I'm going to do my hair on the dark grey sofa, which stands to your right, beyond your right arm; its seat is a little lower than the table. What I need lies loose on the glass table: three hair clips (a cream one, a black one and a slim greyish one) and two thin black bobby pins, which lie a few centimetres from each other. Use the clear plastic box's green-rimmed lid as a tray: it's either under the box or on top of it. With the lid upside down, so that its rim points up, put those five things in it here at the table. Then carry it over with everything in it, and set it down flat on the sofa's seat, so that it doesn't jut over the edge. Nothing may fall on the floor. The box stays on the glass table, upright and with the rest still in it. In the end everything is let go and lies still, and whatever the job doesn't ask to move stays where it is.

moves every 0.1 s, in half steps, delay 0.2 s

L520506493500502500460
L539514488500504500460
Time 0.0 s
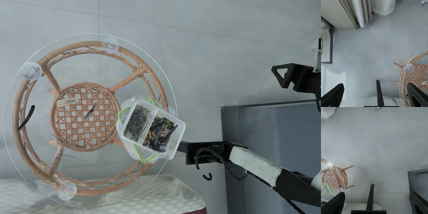C564 R663622284500588547600501500094 L442619288501585552600499499094

L579526472500506500460
L610526460504508500470
L626524453508506500480
L622524456510500499494
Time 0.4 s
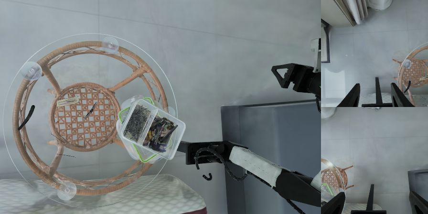C564 R663622284500588547600501500094 L454626285505588547600499490031

L616530460510494499500
L614534466510490497500
L614532468510488497500
L615530470510488495500
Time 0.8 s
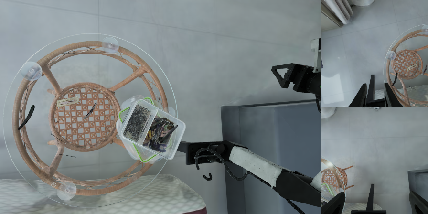C564 R663622284500588547600501500094 L478633275510589545597501477026

L619536474508488496500
L623544475506490498500
L625544475506492498500
L629542473508494496500
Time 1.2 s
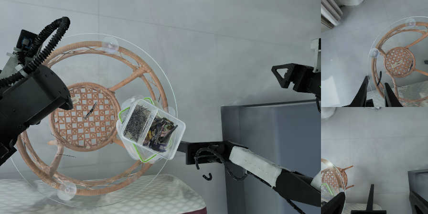C564 R663622284500588547600501500094 L499639267512588545596501472026

L631538473508494494500
L637530473510496491500
L643522472509498489500
L645522472509502489500
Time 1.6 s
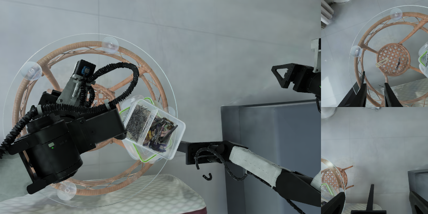C564 R663622284500588547600501500094 L521650260511589544595504468026

L643524470507502490500
L643528468508504492500
L642530466506504494500
L642534464506506494500
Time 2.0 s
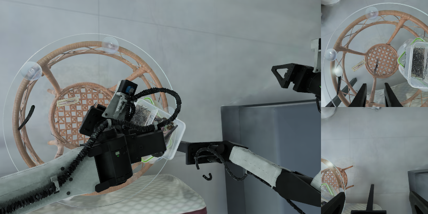C564 R663622284500588547600501500094 L544656253516589544593502463026

L636536465506506496500
L630540465506506498500
L611544472506506500500
L585552477506504504500
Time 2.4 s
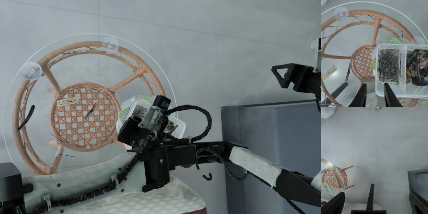C564 R663622284500588547600501500094 L569663246522588542590498457026

L549554487504500508500
L530550496504498508500
L508538500504498508500
L500528502504498508500
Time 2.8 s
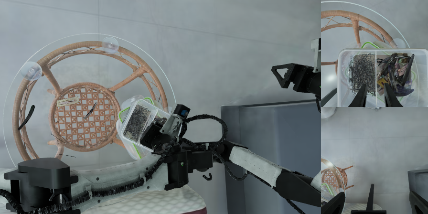C564 R663622284500588547600501500094 L582671243525587542589497454026

L498516500504498506500
L496514500506498506500
L496514502506498506500
L496512500504498506500
L496514500504498506500
L496512500504498506500
L496514500504498506500
L496514500506498506500
L496512502504498506500
L496512502504498506500
L496514500504498506500
L496514500504498506500
L496514500504498506500
L496512500504498506500
L496512500506498506500
L496510500504498506500
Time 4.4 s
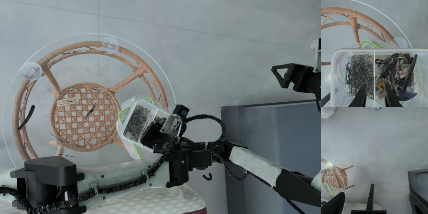C564 R663622284500588547600501500094 L582674243524588542589498454026

L496506502504498504500
L496504502504498504500
L496504502504498504500
L496504502504498504500
L496504502504498504500
L496504502504498504500
L496504500
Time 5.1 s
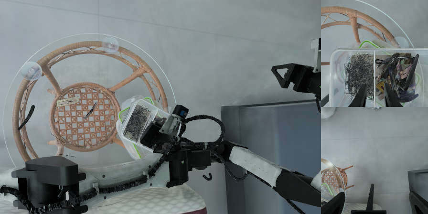C564 R663622284500588547600501500094 L583674243523588542589499454026

L498504500
hold
hold
L496500500
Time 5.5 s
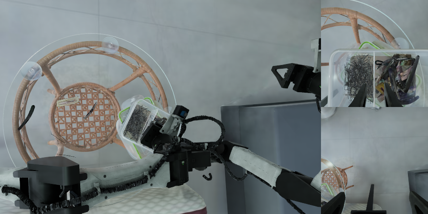C564 R663622284500588547600501500094 L583675243523587544589499455026

L496500500
L494506498
L494512494
L492524492
L489538489
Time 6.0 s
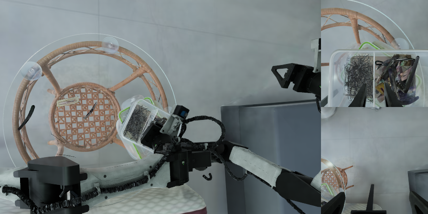C564 R663622284500588547600501500094 L583675243523587544589499455026

L489546489
L500536492
L506524498500500492500
L508518500499498490500
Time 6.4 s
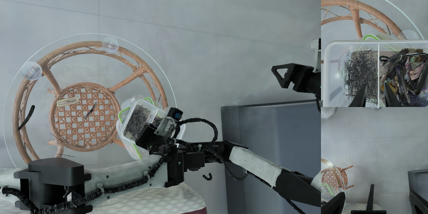C564 R663622284500588547600501500094 L580682242518588544589505455026

L508512500500498492500
L508504500502500492500
L508500500502500492500
hold
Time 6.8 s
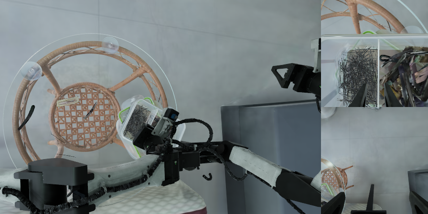C564 R663622284500588547600501500094 L580685241519588544589503455026

L502496500
L502496500
L500496500
L500496500
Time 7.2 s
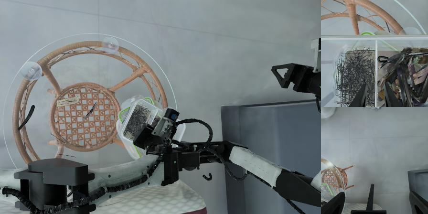C564 R663622284500588547600501500094 L581686242520588544589503455026

L500496500
L500496500
L500496500
L500492500
L504486500
L504482500
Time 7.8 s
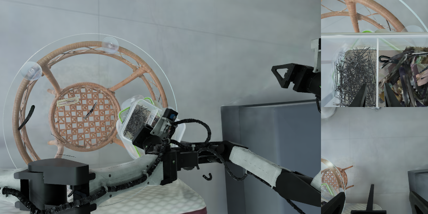C564 R663622284500588547600501500094 L580688242519588544589503455026

L504480500
L502480500
L502480500
L502480500
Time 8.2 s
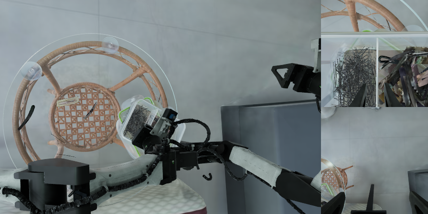C564 R663622284500588547600501500094 L581688242520588544589503455026

L502480500
L502480500
L502480500
L502482500
L502482500
L502484500
L502488500
L502492500
L502492500
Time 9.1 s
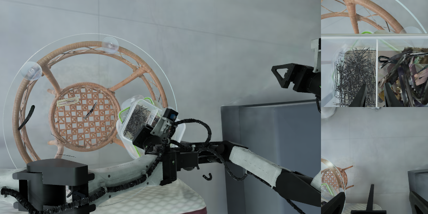C564 R663622284500588547600501500094 L581687242520587544589502455026

L502492500
L502492500500500498474
L502492500500500498474
L502492500500500498490
L500496500
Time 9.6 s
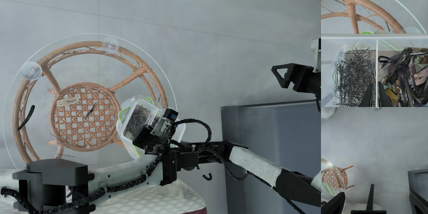C564 R663622284500588547600501500094 L581686241521587544589501455002

L500496500
L500496500
L498480502
L496464502
L488432509
L485400517500498498498
L472388536500494498498
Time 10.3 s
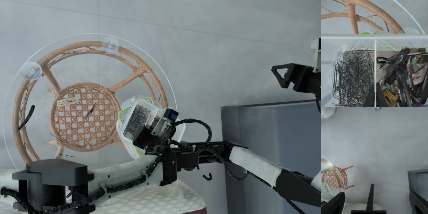C564 R663622284500588547600501500094 L581686241520587544589502455002

L465384552500490494498
L446410579500482494498
L433438602500476496498
L420472616500472498498
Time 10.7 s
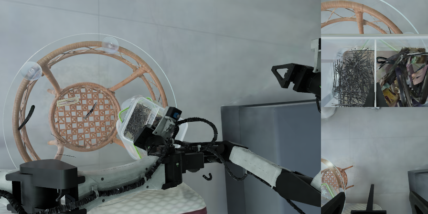C564 R663622284500588547600501500094 L577674245520587545591501458002

L416494617500472500498
L422502614500472498498
L436494614502472492498
L444486613503474488498
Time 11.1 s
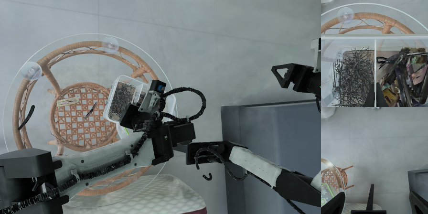C564 R663622284500588547600501500094 L560674263507588546596506473002

L446484613503474486498
L451488603503478488498
L457496592503482490498
L468506574503486490498
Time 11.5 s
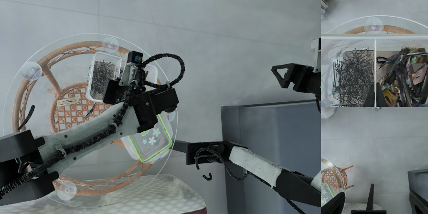C564 R663622284500588547600501500094 L549675280500588547599505490002

L475512561504490492498
L488518547504494492498
L498520538503498490498
L505530528503500490498
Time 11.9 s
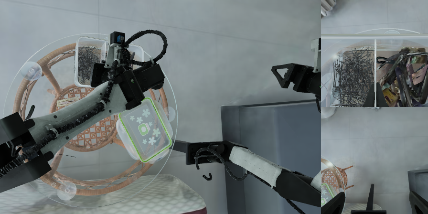C564 R663622284500588547600501500094 L542680288496588547600505499002

L509538520504502492498
L513534519504502492498
L515530519504502492498
L515524519502502494498
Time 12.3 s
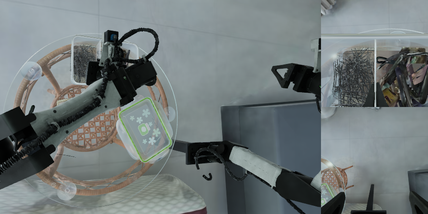C564 R663622284500588547600501500094 L541685289497588548600504499002

L511522517
L509520516
L507520516
L505520514
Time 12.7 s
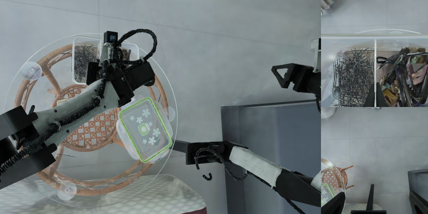C564 R663622284500588547600501500094 L542686290499587549600501499002

L505520514
L505520514
L505520514
L505520514
L503520514
L503520512
L503518510
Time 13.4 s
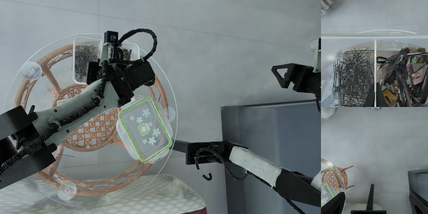C564 R663622284500588547600501500094 L542686291500587549600501499002

L502516506
L502516504
L502516504
L502516506
L502516504
L502516504
L502516504
L502516504
L502516504
L502512504
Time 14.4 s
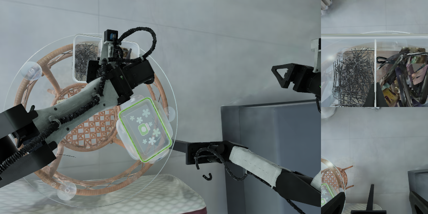C564 R663622284500588547600501500094 L542687291500587549600500498002

L502506504
L502498506
L500498504
L502498504
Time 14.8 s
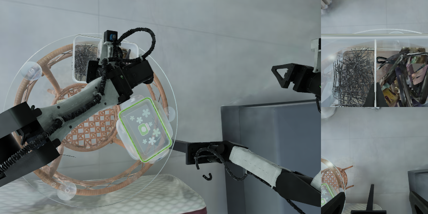C564 R663622284500588547600501500094 L542689291500587549600501498002

L502498504
hold
L502498502500500498540
L502498502500500498540
L500498502500500500527
hold
L496500498
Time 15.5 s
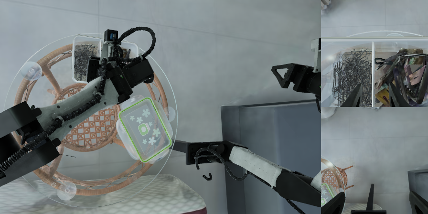C564 R663622284500588547600501500094 L543689292501587549600500498040

L494500498
L496500498
L496480498498504502500
L496458498498506504500
L494418494496518504500
L489380489494526506500
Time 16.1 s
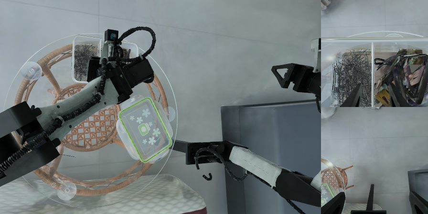C564 R663622284500588547600501500094 L544688292502587550600500497041

L472382467488542509500
L461388452486554509500
L448430429483570513500
L437478411479580519500
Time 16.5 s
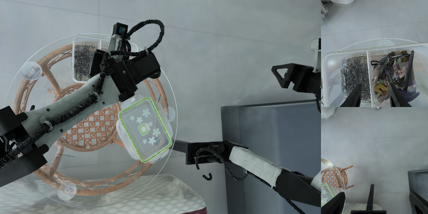C564 R663622284500588547600501500094 L544673293509587549598500482041

L433516399477588523500
L439524399477594519500
L447516405479596513500
L457504408480596505500
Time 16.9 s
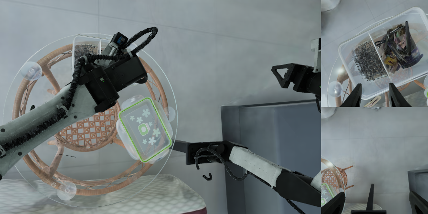C564 R663622284500588547600501500094 L533673280514593535584507446041

L466504416482590503500
L468514416482586501500
L470530425482574501500
L472540433484562501500
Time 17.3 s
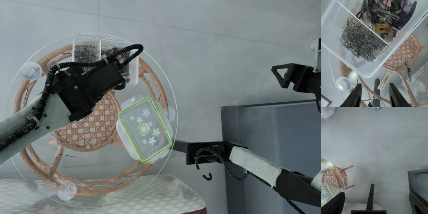C564 R663622284500588547600501500094 L526676270520596520554506416041

L483548449488546499500
L492552458490534495500
L500550470494522492500
L503548478494514492500
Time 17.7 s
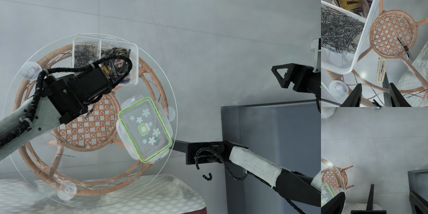C564 R663622284500588547600501500094 L521685264520598510532503405041

L507538484494508492500
L505532484492506494500
L501526482490504497500
L497520478490504499500
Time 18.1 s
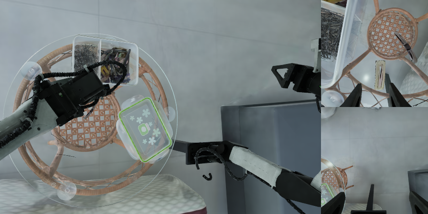C564 R663622284500588547600501500094 L522690264523597510528504404041

L495516478488502499500
L493516476488502501500
L493516474488502501500
L491516474488502501500
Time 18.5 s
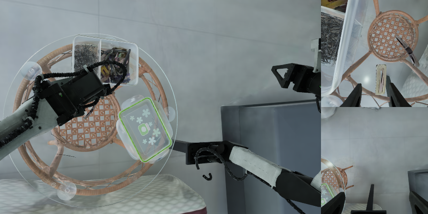C564 R663622284500588547600501500094 L523690264524596511528504404041

L491516474488502503500
L491514474488502503500
L491514474488502503500
L491514474488502503500
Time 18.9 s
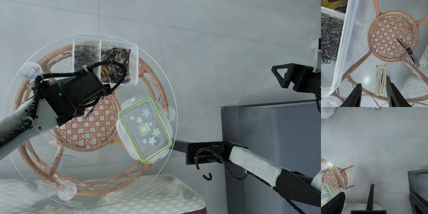C564 R663622284500588547600501500094 L523691264525596511528504404041

L491514474488502503500
L491514474488502503500
L491514474488502503500
L491514476488502503500
L491512480490502503500
L493506486492502502500
L493504488494500502500
L493504490
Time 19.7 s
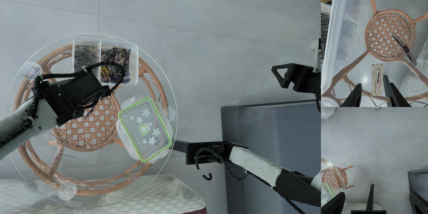C564 R663622284500588547600501500094 L522692262525597508527501404041

L493504490
L493504490
L494504492
L493504490
L491504490
L494504492
L494504492
L491510490
L489518491
L489524491
L494526494
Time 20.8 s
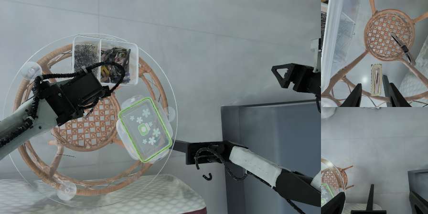C564 R663622284500588547600501500094 L522693262524597507527500404041

L500516498
L504514500
L506514502
L504514500
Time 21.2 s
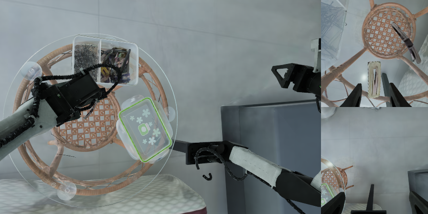C564 R663622284500588547600501500094 L520696261523597506527499404041

L502516500
L504516500
L504514500
L502514500
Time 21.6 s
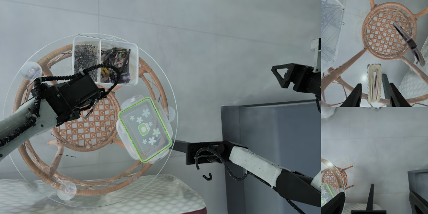C564 R663622284500588547600501500094 L521698261523597506527499404041

L500514498
L498514498
L498514498
L496514498
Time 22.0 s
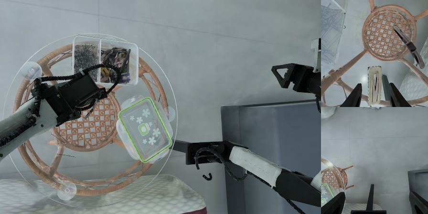C564 R663622284500588547600501500094 L521698261524597506527499404041

L496514498
L496514498
L496514498
L496514498498500502460
L496514498498500502460
L492516494498500504480
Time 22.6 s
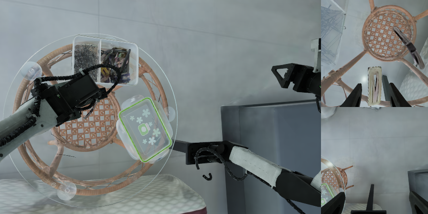C564 R663622284500588547600501500094 L522697261526596507527500404020

L490516493496500504485
L490516493496500504485
L490516493496500504485
L486494493
L483474491
L487436487
L493396482498498504490
L531384474
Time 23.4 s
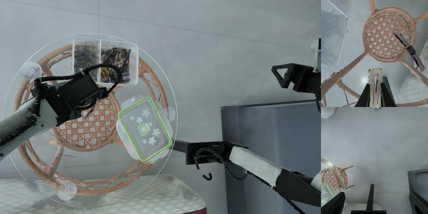C564 R663622284500588547600501500094 L521697261525597506527499404016

L566388468502494496490
L602428453502492498490
L615466444500488504490
L623494447499484510490
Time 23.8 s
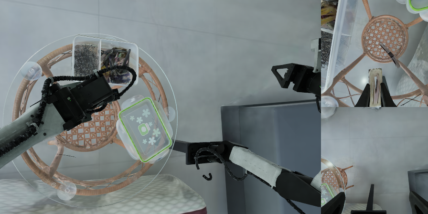C564 R663622284500588547600501500094 L532682257529596506525499403016

L628502451499482510490
L632492457502480506490
L634484457504480504490
L626488457504482504490
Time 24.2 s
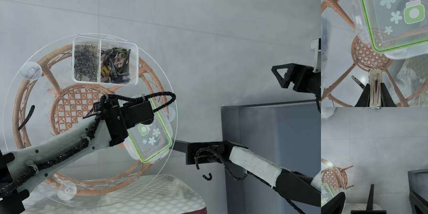C564 R663622284500588547600501500094 L556685248526597504527497404016

L614496458504484506490
L586510465502484508490
L569520472503486510490
L539530480505486510490
